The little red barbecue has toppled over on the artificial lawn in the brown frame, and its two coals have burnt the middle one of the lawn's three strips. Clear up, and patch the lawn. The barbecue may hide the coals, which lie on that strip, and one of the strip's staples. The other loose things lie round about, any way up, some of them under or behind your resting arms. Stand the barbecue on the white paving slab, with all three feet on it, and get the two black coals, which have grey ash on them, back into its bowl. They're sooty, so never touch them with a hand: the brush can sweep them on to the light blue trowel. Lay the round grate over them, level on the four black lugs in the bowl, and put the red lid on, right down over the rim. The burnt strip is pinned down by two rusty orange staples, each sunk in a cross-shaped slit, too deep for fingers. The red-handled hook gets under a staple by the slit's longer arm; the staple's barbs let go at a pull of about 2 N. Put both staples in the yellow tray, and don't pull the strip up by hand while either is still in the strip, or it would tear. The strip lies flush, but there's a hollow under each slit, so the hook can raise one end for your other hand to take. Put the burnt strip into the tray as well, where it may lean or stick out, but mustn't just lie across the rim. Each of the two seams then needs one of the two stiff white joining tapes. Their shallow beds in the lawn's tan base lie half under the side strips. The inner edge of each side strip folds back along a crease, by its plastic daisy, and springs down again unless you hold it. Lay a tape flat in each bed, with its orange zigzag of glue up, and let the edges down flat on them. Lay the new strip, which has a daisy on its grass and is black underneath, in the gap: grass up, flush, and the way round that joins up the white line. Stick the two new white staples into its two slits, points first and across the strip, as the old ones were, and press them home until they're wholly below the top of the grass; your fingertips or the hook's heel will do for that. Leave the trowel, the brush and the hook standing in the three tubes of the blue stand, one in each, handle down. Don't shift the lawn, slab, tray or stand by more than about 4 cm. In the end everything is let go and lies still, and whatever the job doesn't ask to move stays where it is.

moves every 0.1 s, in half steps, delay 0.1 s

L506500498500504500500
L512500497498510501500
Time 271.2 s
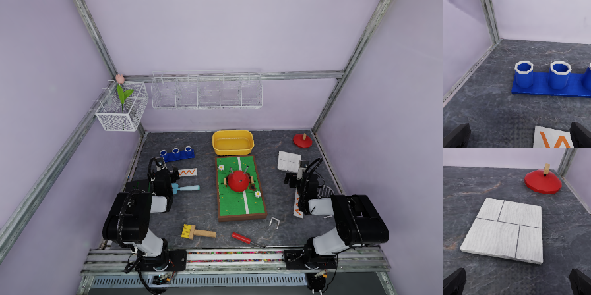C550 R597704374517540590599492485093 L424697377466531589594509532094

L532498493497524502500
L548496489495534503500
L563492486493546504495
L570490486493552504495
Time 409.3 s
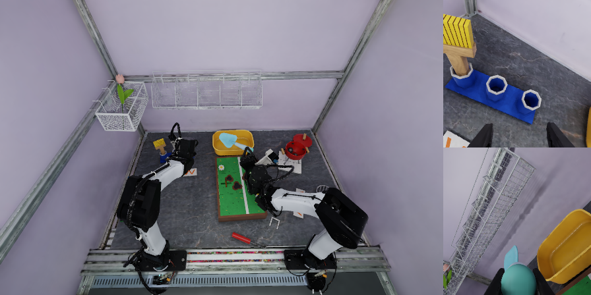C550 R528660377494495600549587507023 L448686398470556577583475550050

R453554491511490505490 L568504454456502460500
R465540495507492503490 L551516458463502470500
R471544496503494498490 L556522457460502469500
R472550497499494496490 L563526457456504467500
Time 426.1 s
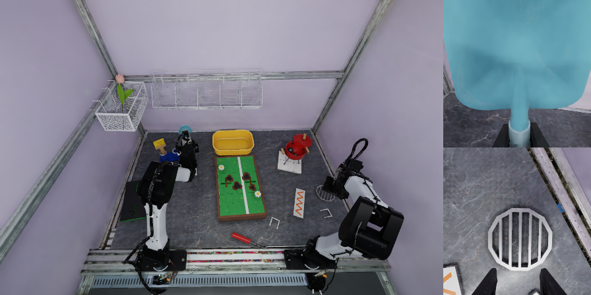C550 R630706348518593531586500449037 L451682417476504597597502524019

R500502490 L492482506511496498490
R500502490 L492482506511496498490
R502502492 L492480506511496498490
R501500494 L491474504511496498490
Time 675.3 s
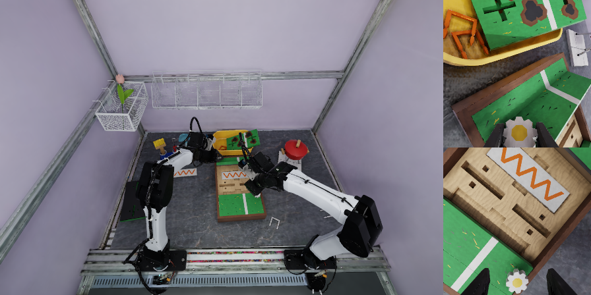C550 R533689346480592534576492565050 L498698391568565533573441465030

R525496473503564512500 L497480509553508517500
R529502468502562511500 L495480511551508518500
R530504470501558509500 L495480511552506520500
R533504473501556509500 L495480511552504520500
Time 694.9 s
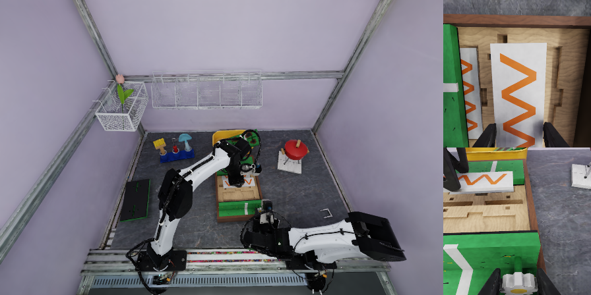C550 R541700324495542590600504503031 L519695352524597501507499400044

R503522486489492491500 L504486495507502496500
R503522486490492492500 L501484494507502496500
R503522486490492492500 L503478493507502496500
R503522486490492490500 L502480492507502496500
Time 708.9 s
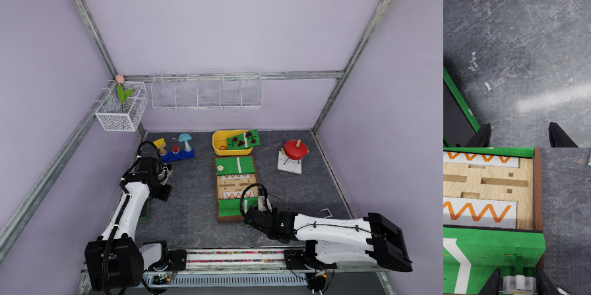C550 R541700327495570571599497510030 L432693339502596529596506473054

R490514510479494502500 L420506475496466505500
R488514508479494502500 L428506476496470505500
R490516510479494502500 L428508476496468505500
R490518510477494501500 L426506480496468505500
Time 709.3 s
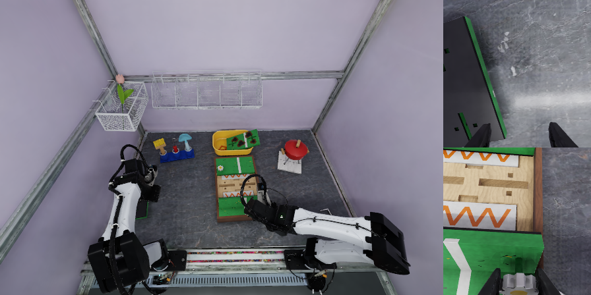C550 R540699330495575566599497510030 L420694336496596527599507491054

R490518514475494502500 L422504481497468507500
R490520514474494501500 L425500486497470507500
R491520504479494502500 L451494495500480507500
R491522504479494502500 L458492499503484508500
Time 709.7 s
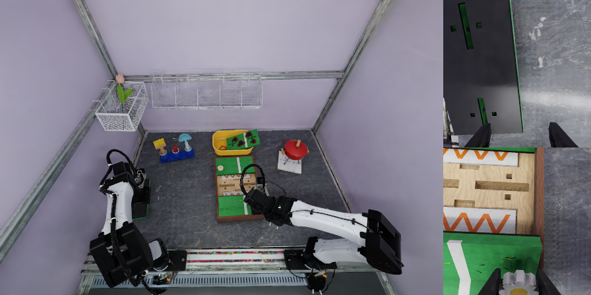C550 R540700334496581559600499509030 L410696333492597522599507508054

R492522506477494501500 L462492497503484508500
R492524510475496502500 L462494497503484508500
R493524512477498501500 L467492498504488507500
R493520504482496502500 L477492501504492507500
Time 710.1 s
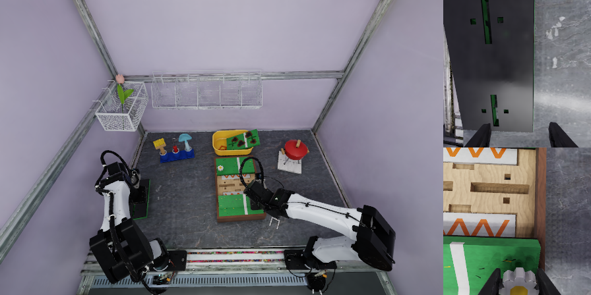C550 R540701337496586552600499509030 L406696332489597520599508514054

R495518503487498502500 L481492503504494507500
R496516505489500502500 L485492506504496507500
R497514509491500501500 L486492505504496507500
R496514508491500501500 L486492505504496507500
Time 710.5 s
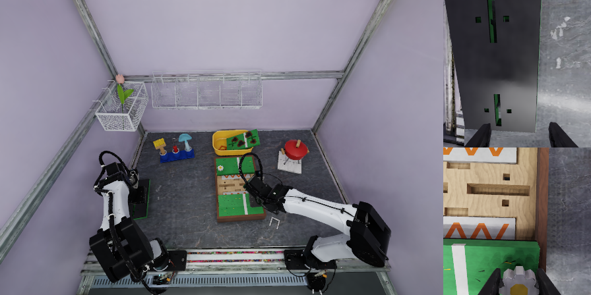C550 R540702338497588547600500508030 L405696332489597520598508516054

R498510508494502502500 L486492505504496507500
R498508508 L486492505504498507500
R498506508 L486492505504498507500
R497506507 L486490505504498507500
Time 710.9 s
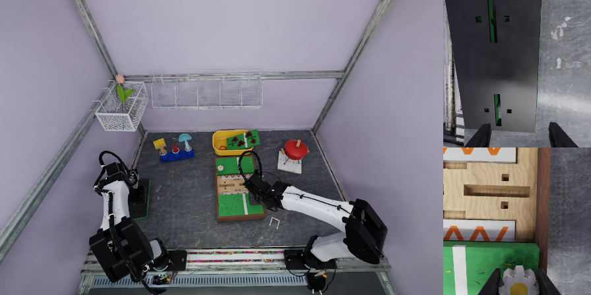C550 R540703339497590544600500508030 L405696332489597520598508516054

R499506506 L486490505504498507500
R498504504 L486492505504498507500
R498504504 L488492503504498507500
R498504504 L488494503504498507500
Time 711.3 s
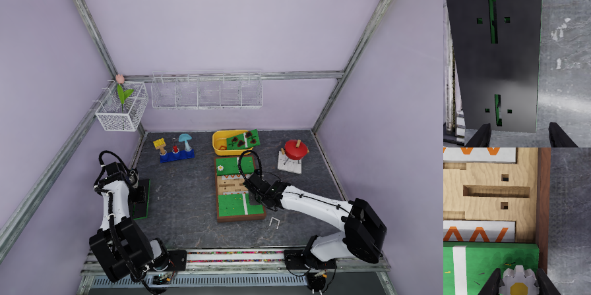C550 R540703340497590544600500507030 L405696332489597520598508516054

R498504504 L487492502504498507500
R498504504 L487494502504498507500
R498504504 L488494503504498507500
R498504504 L488494503504498507500
R498504504 L487494502503498505500
L487494502503498505500
L487494502503498505500
L489492502504498507500
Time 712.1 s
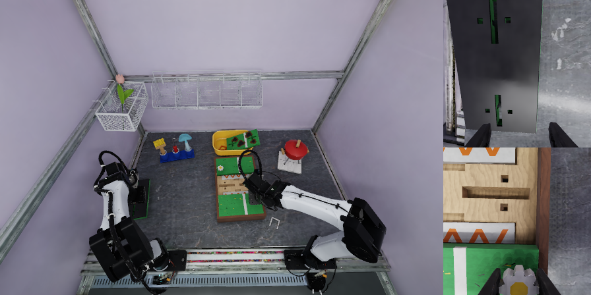C550 R540703340497590544600500507030 L405696332489597520598508516054

L489492502504498507500
L489492502504498507500
L489492502503498505500
R499500498501500502525 L491502501502498503500
R499500498501500502525 L490512500498498501500
R502500496500500500515 L492526498493498497505
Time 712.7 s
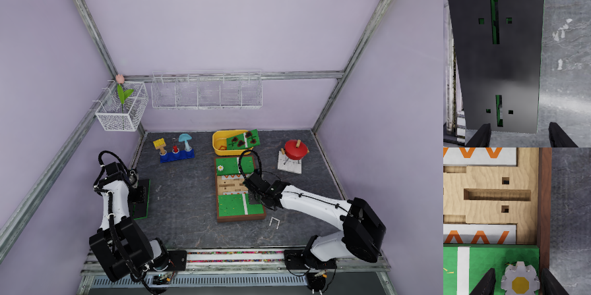C550 R539703341496589545600501507047 L404696332489597520598508517054

R505502494 L492538496488500496505
R506504491 L494536495488500496500
R506504491 L496532493491500497500
R508504490 L496526491492500498500
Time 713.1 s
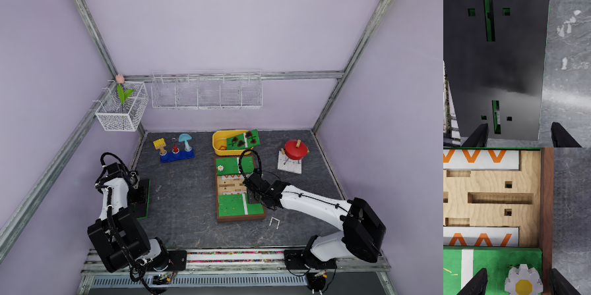C550 R539703341495589545600502507055 L404701332492599514598505517059

R508504490 L496526491492500498500
R509494484 L498528489491500497500
R508484480 L499530488489500495500
R511470473 L499524488491500497500
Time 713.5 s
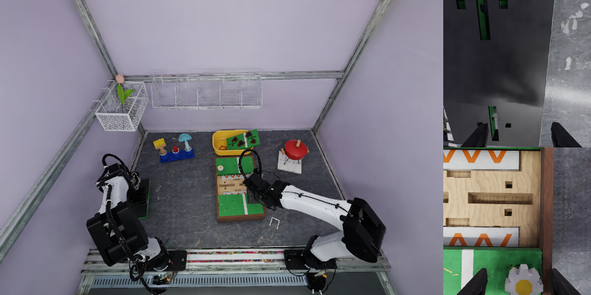C550 R539703341495589545600502507055 L404704332495599510599504517059

R510458472 L499518488494500499500
R505448472 L499512491
R503450479 L499510491496500501500
R507456481 L499510488
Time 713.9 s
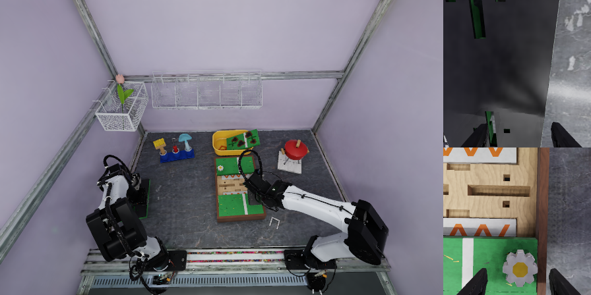C550 R539700339496590544600501507055 L404706332496600507599503517059

R508464480 L499508488
R507464481 L500506490
R505460482 L499504491
R504464485 L497504492
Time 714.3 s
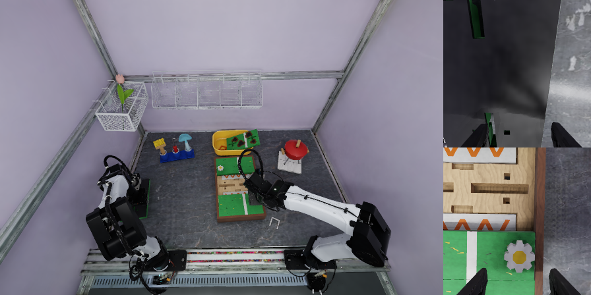C550 R540697337497590544600500507055 L404707331496600507599502517059

R504464485 L497504492
R504466485 L497504492
R505468487 L497504492
R505470489 L497504492
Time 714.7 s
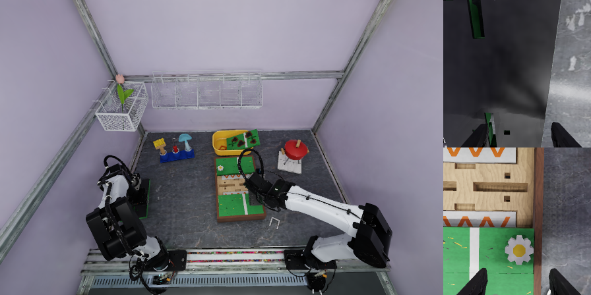C550 R540695336497590543600500507055 L404707331496600507599502517059

R505474489 L500504493
R503476491 L500504493
R502476492 L503504493
R502476492 L503504493
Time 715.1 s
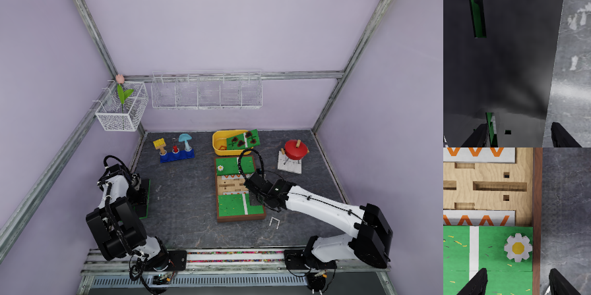C550 R540695336498590543600500507055 L403707331496600506599503517059

R502476492 L503504493
R502476492 L503504493
R503476493 L503504493
R501478494 L504504495
R502486496 L502502496
R502494496
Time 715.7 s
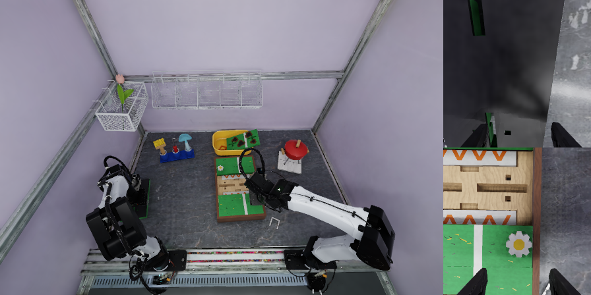C550 R540693335496590544600501507055 L403707331496600506599503517059

R503496498
R503496498
R502496499
R502496499
R502496499
R502496499
R502496499
R502496499
R502496499
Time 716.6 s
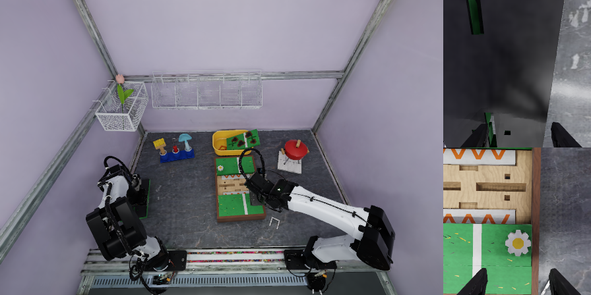C550 R540693335497590544600500507055 L404707331496600506599503517059

R500496500
hold
hold
hold
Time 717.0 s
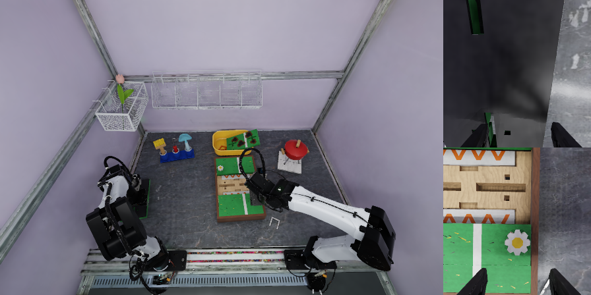C550 R540692335497590544600500507055 L404707331496600506599503517059

hold
L503500498
L506500498
L504498499
L502498503
L502498503
L502498503
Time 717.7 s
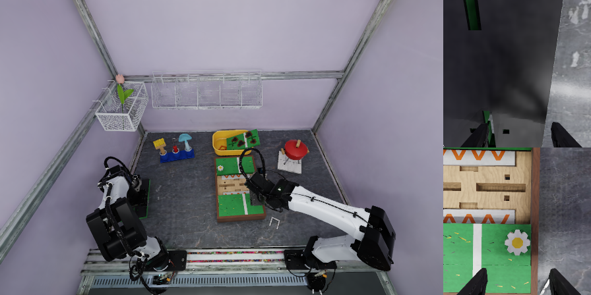C550 R540692335497590544600500507055 L404707330496600506599503517059

L502498503
L502498503
L502498503
hold
L501500502
L503502501
L503504501
L503506501499500498500
L503508501
L503510501496500498500
L502512499495500496500
L503516498494500495500
L503518498492500496500
L503520498491500494500
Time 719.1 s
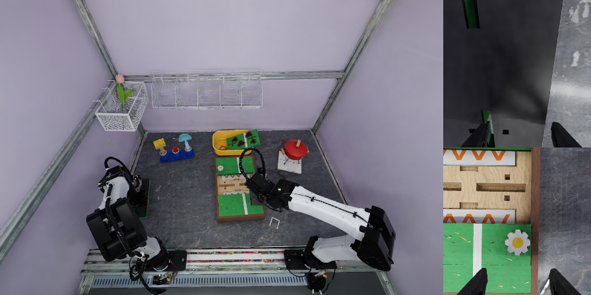C550 R540692335497590544600500507055 L404708330496600505599503517059

L503516498492500496500
L503512498495500496500
L502510499
L502510499
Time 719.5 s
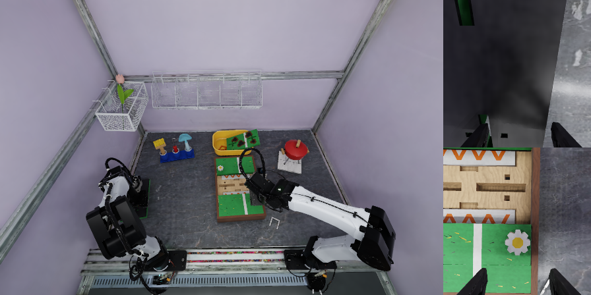C550 R540692335497590544600500507055 L404709330498600504599502517059

L502510499
L502510499
L502510499
L502508499
L502506499
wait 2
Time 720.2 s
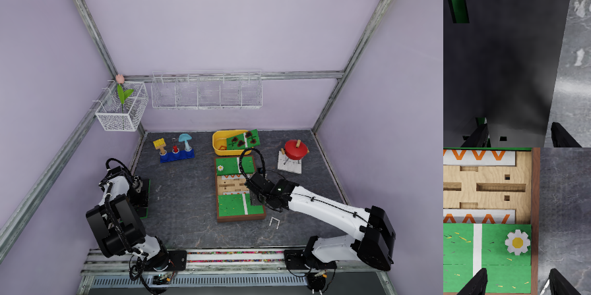C550 R540692335497590544600500507055 L404710329498600502599501517059

hold
L500504500
L500506500497500499500
L502506499
L502504499
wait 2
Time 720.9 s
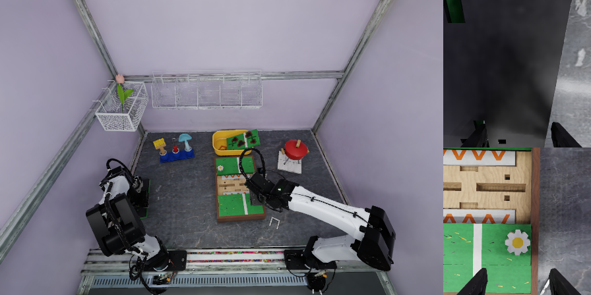C550 R540692335497590544600500507055 L405711329499600502599501517059

L501500502499500498460
L501500502499500498460
L501500502499500498460
L500500500500500500460
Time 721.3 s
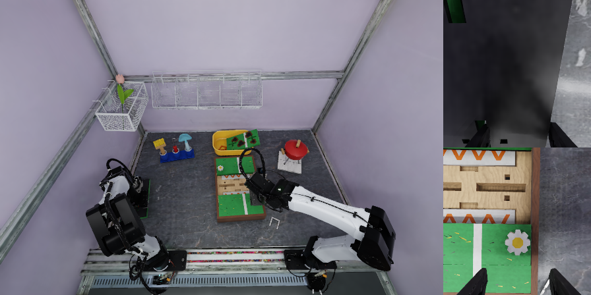C550 R540692335497590544600500507055 L405711329499600502599501516053

L500500500500500500460
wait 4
R495496503498500504500 L505486494496500498490
R491490508496498508500 L510474486494500495490
R477478520490496521500 L511452502503494493490
R467472527484494533500 L507434524514488495490
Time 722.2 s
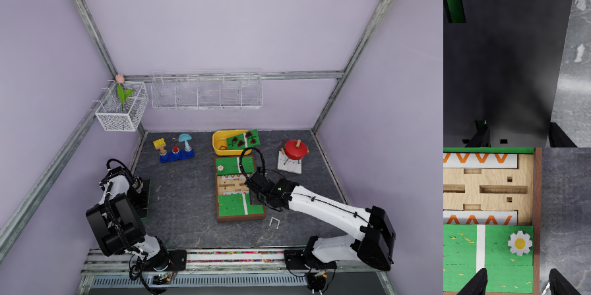C550 R539691336495589544600503507055 L405710328500600499599500517053

R456468535478490542500 L516428542531482496490
R446470534475484546500 L531428549543480495490
R438472533473480550500 L551434543550482492490
R435470529473478552500 L564442541554482487490
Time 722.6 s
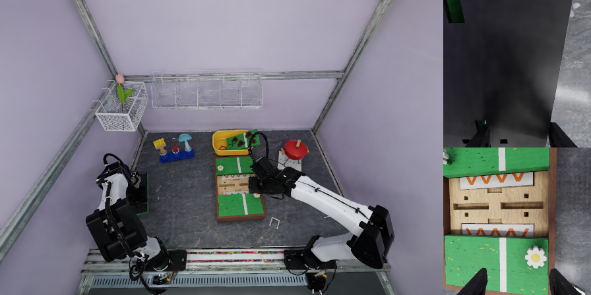C550 R535685343478590538597522505055 L407702332501599510597497523053

R433468529474478554500 L571452537554484483490
R431466530475478556500 L571454541556486479490
R431466530474478558500 L570448547559488477490
R431464530474478558500 L570444549561490476490
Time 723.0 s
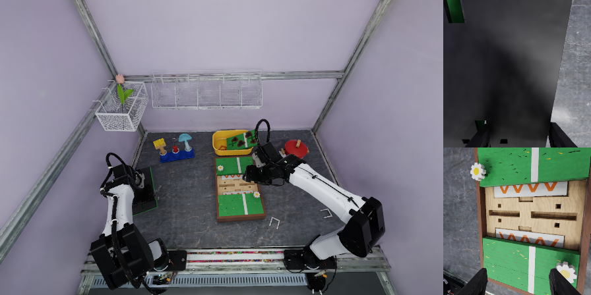C550 R528680350456586526589545505055 L418697335506595532595484529053

R433464529476478560500 L569440552562494475490
R431460530477478562500 L569436552563498472490
R434458530477480562500 L569432552562502470490
R435458532477480562500 L569428552561504468490
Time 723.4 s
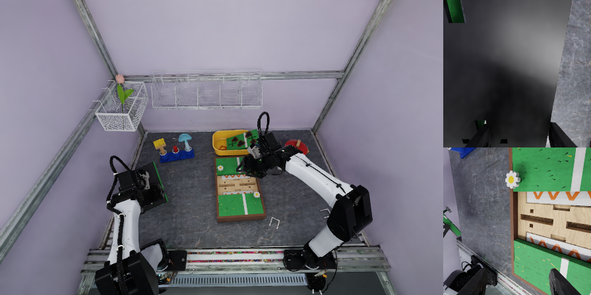C550 R520676357434574513575566502055 L429692338515583553590467527053

R436458534477482562500 L572422553561508468490
R438456533476482565500 L571420551561512466490
R440456533476484565500 L571416548561516466490
R443454534476484565500 L571412544559518465490
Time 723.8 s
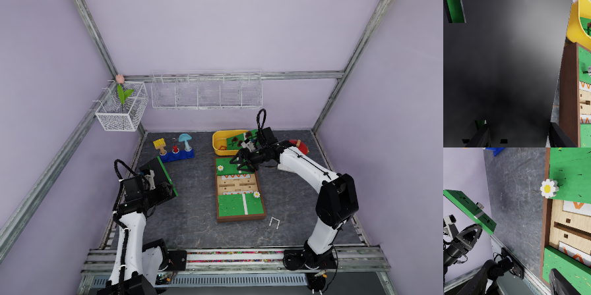C550 R511673364417556502556583496055 L439687342528567568584448516053

R450454534480484560500 L573410540557522466490
R455454533482484556500 L574408537558524468490
R461456529486484551500 L572412531555526470490
R469460526488486547500 L568412526553528471490
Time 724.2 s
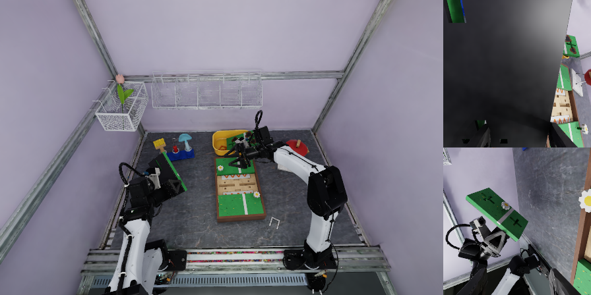C550 R504671369406534495535593487055 L450683346544549575574433501053

R476466518491486540500 L565410524551528472490
R485476513491486533500 L561412522550530474490
R491490504492488524500 L560418517546530476490
R497502499492488517500 L558418514545532477490
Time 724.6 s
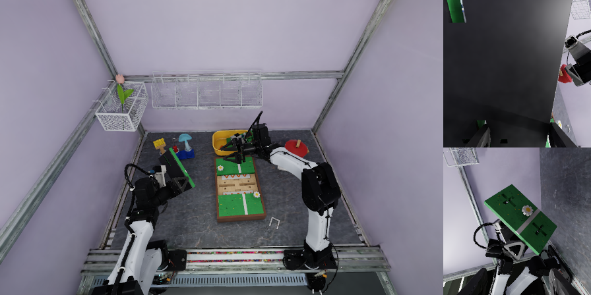C550 R499665374402517492518597484055 L459678348558532575562423485053

R501508494493490512500 L557418510545532477490
R504510492496490508500 L556418508543532478490
R506514491496492505500 L555422503543532481490
R508520490497492502500 L553422500541534482490
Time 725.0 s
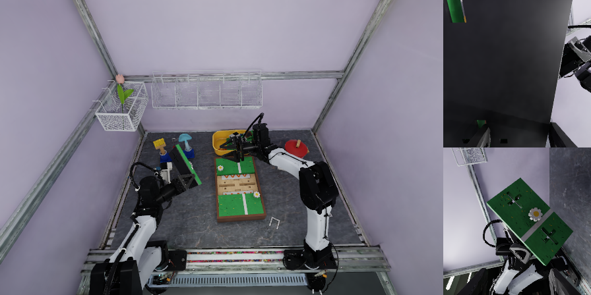C550 R498663375401512490513598483055 L467675351571519568549417472053

R508522490497492502500 L552424498541534482490
R508524490497492502500 L551428497538534481490
R508524490497492502500 L549434498535534484490
R508524490497492502500 L547438497532532486490
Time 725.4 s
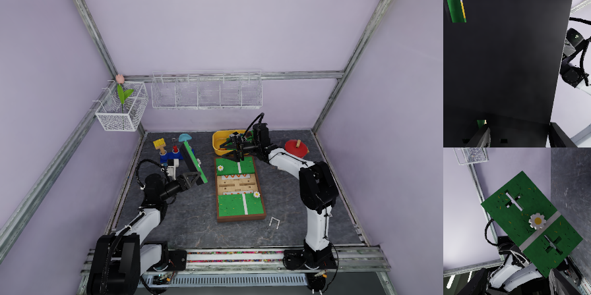C550 R498663375401511490513598483055 L475673352581509558536414463053

R508524490496494501500 L532436498532524490490
R506526491496494501500 L528434503533520492490
R506526491496494501500 L524436503532518493490
R507524493497494499500 L525444505529516493490
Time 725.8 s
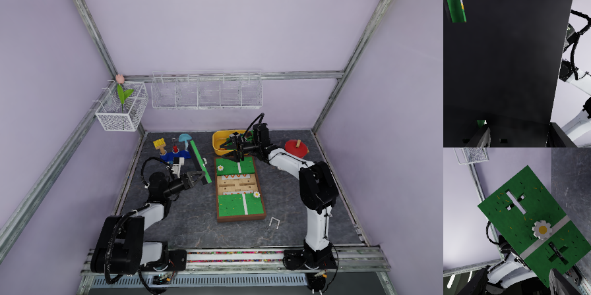C550 R498663375401511490512598483055 L480673353587504549527413459053

R507524493498494501500 L517448500527512496490
R509524492497494499500 L516452502527512496490
R507524493498494501500 L515452504527510496490
R507524493498494501500 L514458507525510498490
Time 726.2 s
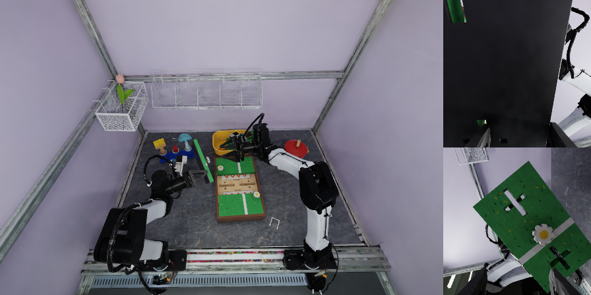C550 R498663375401511490512598483055 L482672353589502545523412458053

R507524493498494501500 L512460504522510497490
R507524493497494499500 L509458503523508499490
R507524493497494499500 L508456502525506498490
R507522493497494499500 L507456500525506498490
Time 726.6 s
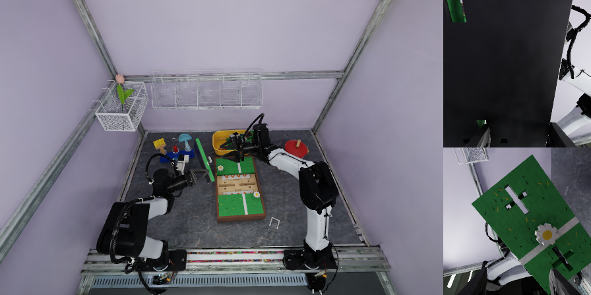C550 R498663375401511489512598483055 L484673354590501543521412458053

R507520493497494499500 L504458499525504498490
R507520493497494499500 L503458501523504499490
R507520493497494499500 L504458499526504499490
R505520494 L504458499524504500490
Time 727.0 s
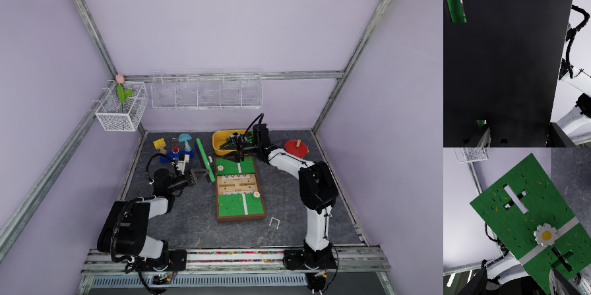C550 R498663374401511489512598483055 L484673355591501542520411458053

R507520496 L503458501524504500490
R507520496 L503458501524504500490
R507518496 L502460499524504500490
R507518496 L503462498523504499490
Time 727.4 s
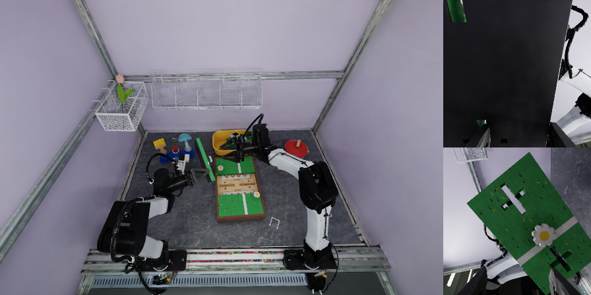C550 R498663374401511489513598483055 L484672355591500542520412458053

R507518496 L502462499523504499490
R507518496 L502462499523504499490
R507518496 L502462499523504499490
R507516496 L502460499524502500490
R507516496 L502460499524502500490
R505512497 L502460499524502500490
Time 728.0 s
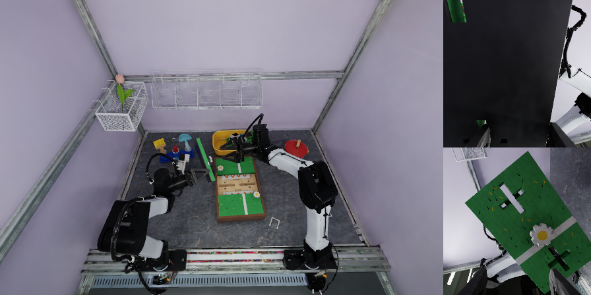C550 R498664374401511488513598483055 L484672355591500542520412458053

R502508496 L502460499524502500490
R502508496 L502460499524502500490
R502508496 L502460499524502500490
R502508496 L502462499523502499490
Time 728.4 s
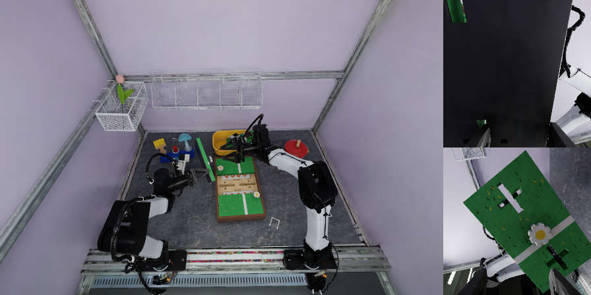C550 R498665374401511487513598483055 L484672355591500542520412457053

R502508496 L501466497519502499490
R502508496 L502476496514502500490
R502506499 L502484496510502500490
L501486497507502500490
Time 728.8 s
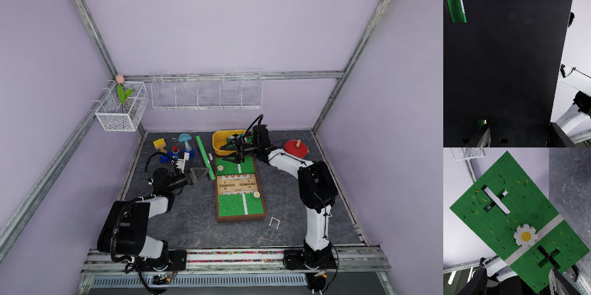C550 R499665374401511487513598482055 L484669355591497541520415452053

L501486497507502500490
L501488497507502500490
L501488497507500500490
L499488498507500500490
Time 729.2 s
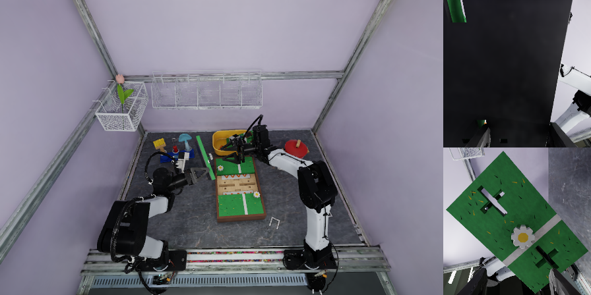C550 R499666374402511486513597482055 L484669355591497541519415451053

L500488500
L500490500
L500490500
L500490500
L500490500
L500490500
L500492500
L499492498
L499492498
L499492498
L499492498
L499492498
R487498499 L499492498
R476500497 L499494498
R459500496499500503500 L500494500
R447496497 L500496500
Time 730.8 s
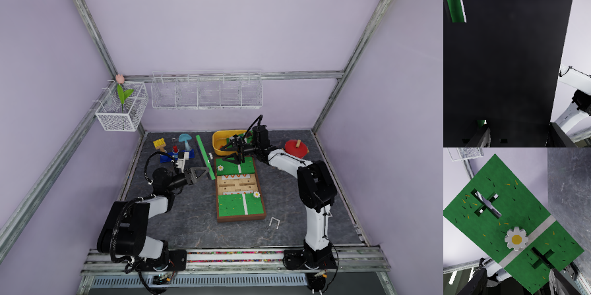C550 R498667374402511486513597481055 L484668355591496541519416449053

R450492498
R457486500505502504500
R466482506507502503500
R471482507507504503500
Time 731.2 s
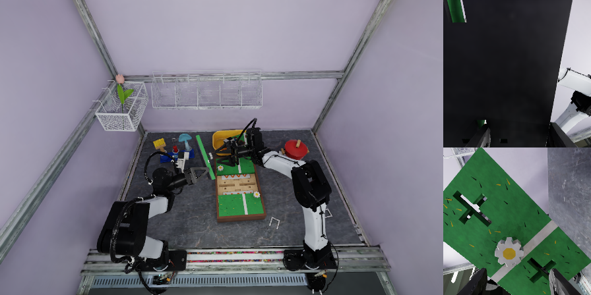C550 R492669372402510484514597480055 L484668355591496541519416449053

R472486505504504502500
R472490502
R471490500
R473490504
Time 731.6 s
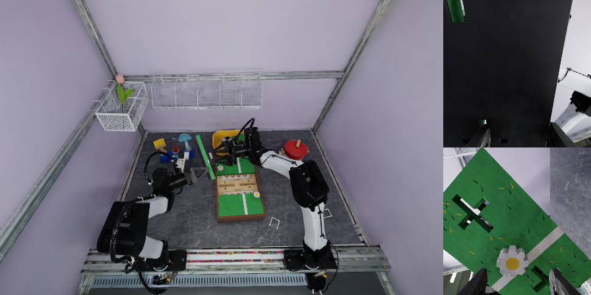C550 R489668372402510484513597480055 L484668355591496541519417448053

R475488502504504502500
R476486504505504504500
R481486503505504504500
R483486504504502502500
